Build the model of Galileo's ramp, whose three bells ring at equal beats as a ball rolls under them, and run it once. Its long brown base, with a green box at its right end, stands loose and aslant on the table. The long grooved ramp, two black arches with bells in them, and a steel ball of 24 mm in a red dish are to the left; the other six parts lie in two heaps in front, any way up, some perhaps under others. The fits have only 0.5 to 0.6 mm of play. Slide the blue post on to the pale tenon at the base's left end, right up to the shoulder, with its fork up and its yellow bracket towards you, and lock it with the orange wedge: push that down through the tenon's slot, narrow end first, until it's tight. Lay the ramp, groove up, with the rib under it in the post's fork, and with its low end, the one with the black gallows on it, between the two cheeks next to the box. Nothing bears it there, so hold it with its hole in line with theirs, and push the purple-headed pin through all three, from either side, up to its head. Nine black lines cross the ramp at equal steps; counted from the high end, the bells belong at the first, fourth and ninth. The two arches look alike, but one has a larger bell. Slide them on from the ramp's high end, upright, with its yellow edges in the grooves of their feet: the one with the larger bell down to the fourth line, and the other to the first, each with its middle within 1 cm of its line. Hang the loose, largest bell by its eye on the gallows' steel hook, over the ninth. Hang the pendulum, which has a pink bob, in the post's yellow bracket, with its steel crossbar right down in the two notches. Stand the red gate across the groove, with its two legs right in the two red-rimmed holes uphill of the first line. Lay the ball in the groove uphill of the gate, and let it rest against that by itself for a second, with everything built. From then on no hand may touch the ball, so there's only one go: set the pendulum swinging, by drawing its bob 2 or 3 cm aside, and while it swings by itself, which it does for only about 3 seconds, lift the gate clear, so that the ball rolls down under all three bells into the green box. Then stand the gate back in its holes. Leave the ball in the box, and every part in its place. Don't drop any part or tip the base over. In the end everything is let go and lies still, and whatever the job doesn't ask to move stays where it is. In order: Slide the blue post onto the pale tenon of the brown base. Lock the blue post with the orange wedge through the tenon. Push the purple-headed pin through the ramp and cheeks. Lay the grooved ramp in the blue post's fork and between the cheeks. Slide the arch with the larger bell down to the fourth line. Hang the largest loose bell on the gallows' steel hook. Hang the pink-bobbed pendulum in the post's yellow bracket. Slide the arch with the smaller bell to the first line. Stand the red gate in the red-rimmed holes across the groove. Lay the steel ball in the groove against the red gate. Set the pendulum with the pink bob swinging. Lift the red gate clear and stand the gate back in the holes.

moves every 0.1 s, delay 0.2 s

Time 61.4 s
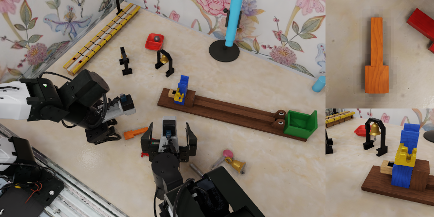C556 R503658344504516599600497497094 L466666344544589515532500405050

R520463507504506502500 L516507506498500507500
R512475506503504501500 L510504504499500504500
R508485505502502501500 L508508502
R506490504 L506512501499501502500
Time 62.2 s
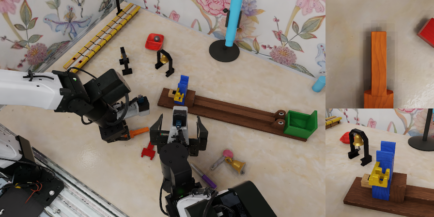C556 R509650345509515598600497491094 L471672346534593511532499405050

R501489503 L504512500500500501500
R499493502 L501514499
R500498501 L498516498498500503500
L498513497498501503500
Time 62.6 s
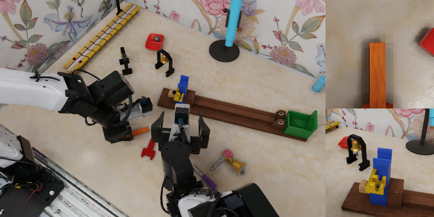C556 R510647346510513599600498490094 L473673346535593511532500405050

L497512497499501503500
L497510497
L497508497
L497508497
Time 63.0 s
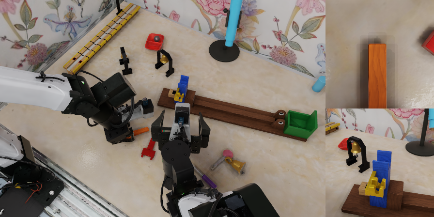C556 R510647346510513599599498490094 L474675346534593511532500405050

L496508497
L496508497
L497506498
L499503499
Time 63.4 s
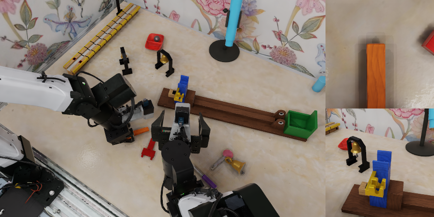C556 R510647346510513599599498490094 L473676346533594511532500405050

hold
hold
hold
hold
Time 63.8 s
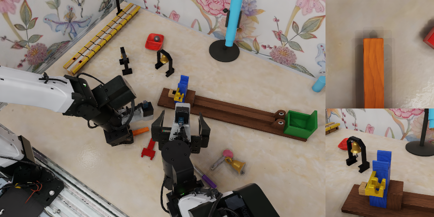C556 R510647346510513599599498490094 L473677346532594510531500405050

L500500500499500500460
L500500500499500500460
L500500500500500500470
L500500500500500500477
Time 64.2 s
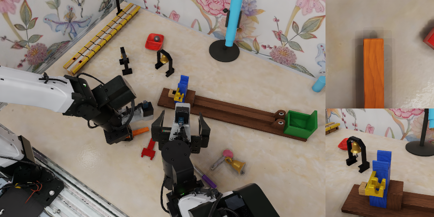C556 R510647346510513599599498490094 L473677346532594510531500405023

L499500500500500500477
L499500500500500500477
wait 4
R510499491500503500500 L495488500500497502490
R520498483501505500500 L491477501500494503490
R527499475500506500500 L490471500501486503490
R531498472501507500500 L494468500502479500490
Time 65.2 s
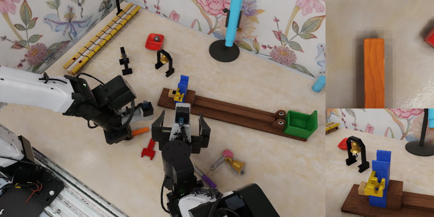C556 R511647345510513599599498490094 L472676345531595510532500405023

R521495481502506500500 L495472499502474499490
R512494490503504501500 L492477498501471499490
R504495496503502501500 L491480499501469499490
R503496496 L492480500501468498490
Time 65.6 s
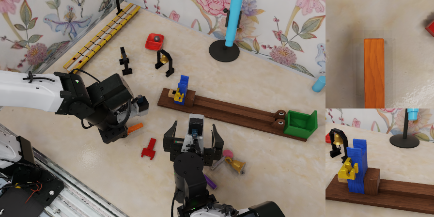C556 R519648339515515598599497485094 L469670344527595516546502411023

R503496496 L493481500501467497490
R503498496 L493482501502467497490
R503498497 L493484500502467497490
R502497499 L493485500502467497490
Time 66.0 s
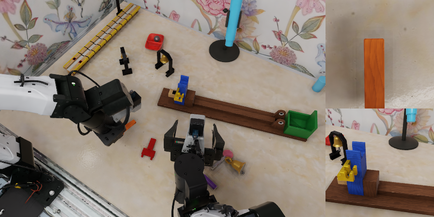C556 R519648338516514598599498484094 L466667342521595522568502427023

R501497499 L493487500502467497490
R500498499 L493489500503467497490
L492492499503467497490
L492494499502467498490
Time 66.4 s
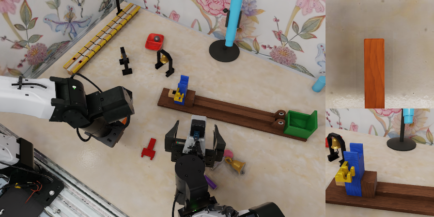C556 R520647338517513598599498483094 L464666340514595528588501452023

L491497500502467498490
L492498500502467498490
L494500499502467497490
L496501499502467497490
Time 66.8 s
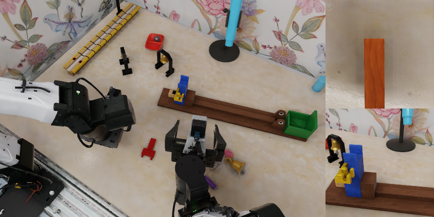C556 R520647338517512598599498483094 L461667338507595531598500479023

L498506499503471497490
L498509500503476498490
L499505501503483498490
L499506503503489498490
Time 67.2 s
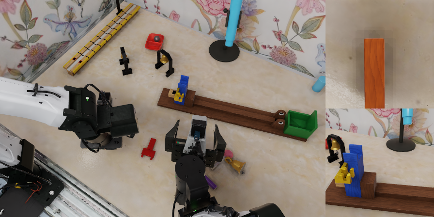C556 R520647338517512598599498483094 L460670337500595531600498505023

L498508503503493499490
L496510503503496501490
L495509503503497502490
L495507503503498503490
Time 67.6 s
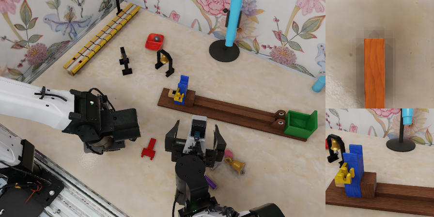C556 R520647338517512598599498483094 L461672337500595531599495513023

L495507503503498503490
L494507502502499504490
L493506502502499503490
L494503502502499503490
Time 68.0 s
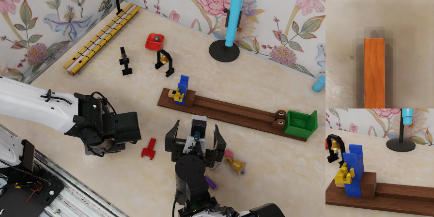C556 R520647338517512598599498483094 L460676337499595531599497514023

L495501502502499502490
L496499502503499502490
L495499502502499503490
L495499502502499503490
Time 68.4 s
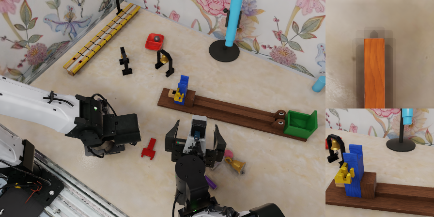C556 R520647338517512598599498483094 L460677337499595531599497514023

L495499502502499503490
L495499502502499503490
L495499502502499502490
L496499501
L498499501
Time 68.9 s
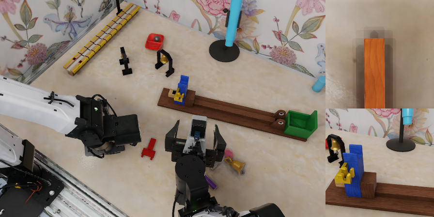C556 R520647338517512598599498483094 L459677337498595533599497514023

hold
hold
hold
hold
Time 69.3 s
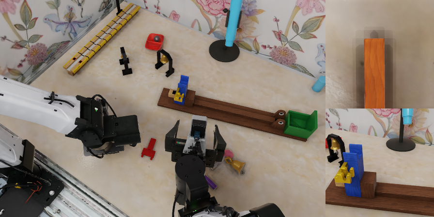C556 R520647338517513598599498483094 L458676337496594534599499515023

L501500500500500500524
L501500500500500500524
L501500500500500500521
hold
hold
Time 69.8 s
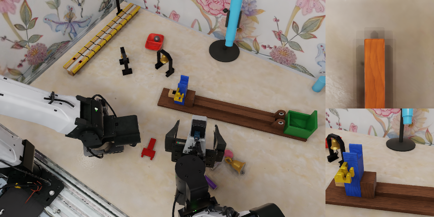C556 R520647338517513598599498483094 L458676337496594534599499515046

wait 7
L498493498499500501500
L495487497499499502500
L494482496
L493480495499500502500
L498476495500501500500
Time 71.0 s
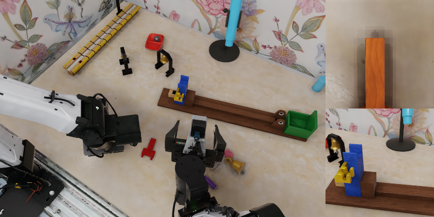C556 R520647338517513598599498483094 L458674337494594533599501515046

L503474496500502498500
L503480498499523506500
L499488499498543514500
L496495499497560522500
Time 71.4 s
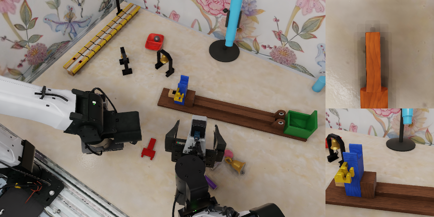C556 R520647338517513598599498483094 L460667336496594534599500511046

L496497499497570525500
L498497500496575526500
L499497500496577526500
L500497500496578526500
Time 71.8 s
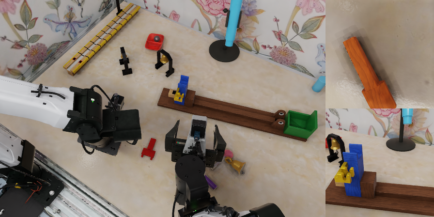C556 R520647338517513598599498483094 L459667336494594533586521454046

L500497500496578526500
L500497500496579526500
L501497500496579526500
L501497500496579526500
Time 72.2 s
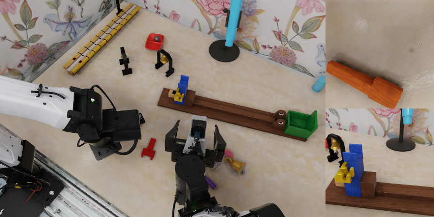C556 R520647338517513598599498483094 L459667336493594533535533413046

L501497500495579526500
L502498500495579526500
L502498499495579526500
L502498499495579526500
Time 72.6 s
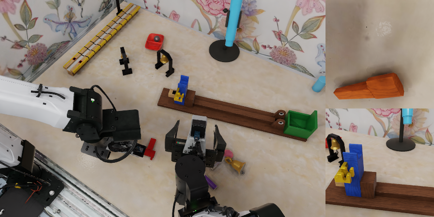C556 R520647338517513598599498483094 L458667336493594534459528413046

L502498499494579526500
L501491499495556518500
L499484500497534510500
L500484500498517503500
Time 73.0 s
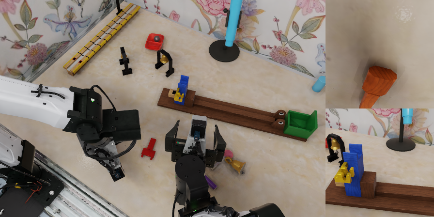C556 R520647338517513598599498483094 L458666336492593535405503470046

L500489499498509500500
L499495498498505500500
L499498498498503500500
L500498499498502499500
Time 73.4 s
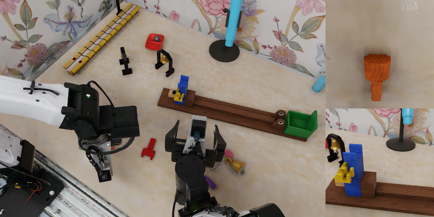C556 R520647338517513598599498483094 L458663337493593536402500483046

L500498499497502499500
L501498498498502499500
L501499498
hold
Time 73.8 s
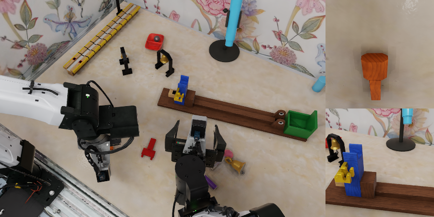C556 R520647338517513598599498483094 L458662337494593536401500485046

hold
hold
hold
hold
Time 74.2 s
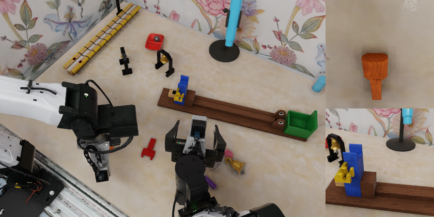C556 R520647338517513598599498483094 L458663336494593535401500486046

hold
L506510498500500497500
L510519496500501496500
L510521496500501496500
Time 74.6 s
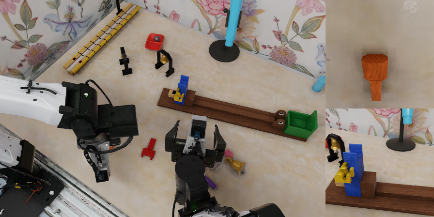C556 R520647338517513598599498483094 L459663336495594535401500486046

L504526498
L501526500
L499526501500500501500
L498523502
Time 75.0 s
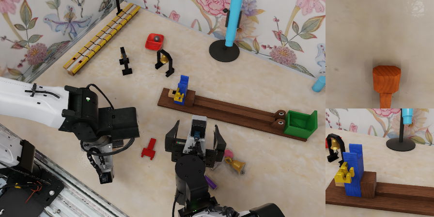C556 R520647338517513598599498483094 L461667336499594535401504486046

L498520502500500502500
L496518502
L495518502500500503500
L494516502500500503500
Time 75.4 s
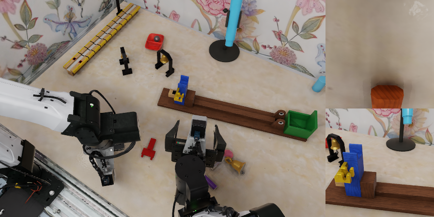C556 R520647338517513598599498483094 L461671337498594535401504485046

L493515502500500503500
L492515502500500504500
L492514501500500504500
L493512500500500504500
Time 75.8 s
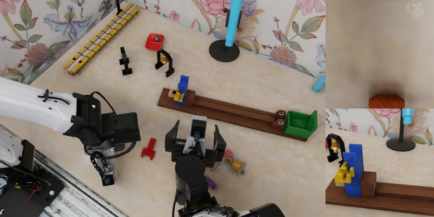C556 R520647338517513598599498483094 L460674337498594535401503485046

L494510500
L494509500
L494509500
L494509500
L495508500
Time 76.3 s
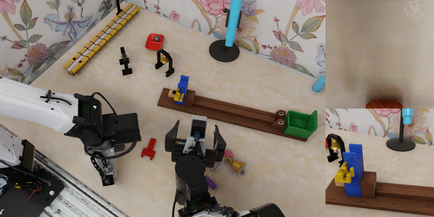C556 R520647338517513598599498483094 L460675338497594535401502485046

L497504500
hold
hold
hold
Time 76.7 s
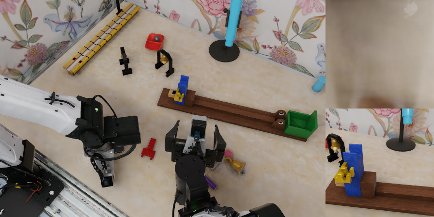C556 R520647338517513598599498483094 L459676337495594534401500485046

L499500500500500500460
L499500500500500500460
L500500500500500500474
L500500500500500500477
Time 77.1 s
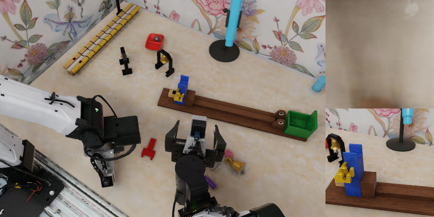C556 R520647338517513598599498483094 L459677337495594534401500485023

L500500500500500500477
L500500500500500500477
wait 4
L500489497496500499490
L501478493493501499490
R500497501 L508469499488497494490
R500494501502500501500 L519464506485494488490
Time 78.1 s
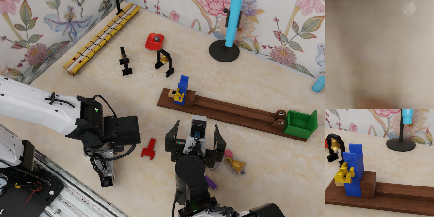C556 R520647338517513598599498483094 L458676337494594533401499485023

R489499504502497501500 L523466512482491485490
R478504508503494501500 L523470511481492484490
R468512512502492501500 L522474507481493485490
R461518515502491500500 L522476505482494485490
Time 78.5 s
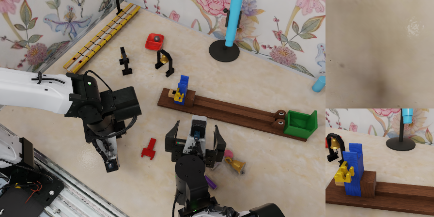C556 R519648338516513598599498484094 L463666343503598519404509473023

R465513514502492501500 L521480502484496487490
R469510513503493501500 L523480504483495486490
R471508513503494501500 L525479507482493484490
R479505510503495501500 L528476511480491482490
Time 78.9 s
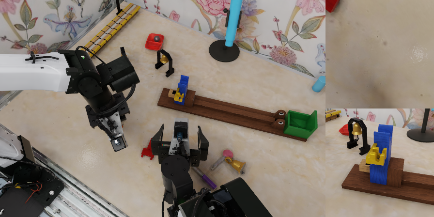C556 R508656341507516598600497493094 L468661346515599505409516463023

R487501506503497501500 L530474513480491481490
R494496503503499501500 L531474512480491480490
R496494503503499501500 L531474511479491480490
R496496503 L531474511479491479490
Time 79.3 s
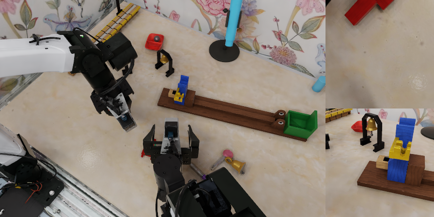C556 R504658343504516599600497497094 L473657352528596493416521450023

R496496503 L532474513479490479490
R497497503 L532474513479490479490
R497498502 L534473515480490478490
L534472517480489477490
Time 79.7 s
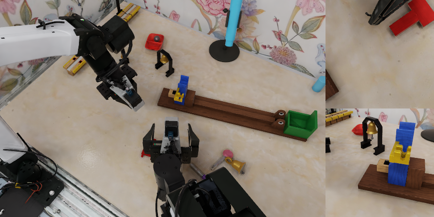C556 R503657343504513599600498497094 L480652359546586479427523436023

L534472519481489477490
L534471521481490476490
L535471522482490476490
L534471523483490475490
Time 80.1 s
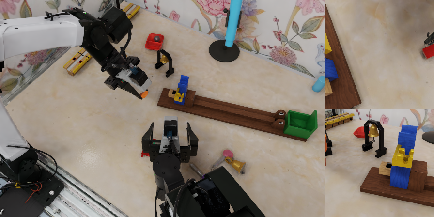C556 R503657344503513599600499497094 L487649365562573472439522424023

L534470524484491475490
L533470525484491475490
L531472525483492475490
L528476523483491477490
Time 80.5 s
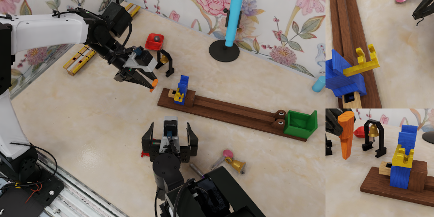C556 R503657344503513599600498497094 L495645372577556470453520414023

L525480521482491478490
L523491514480492483490
L521497509481494487490
L516496505486497491490
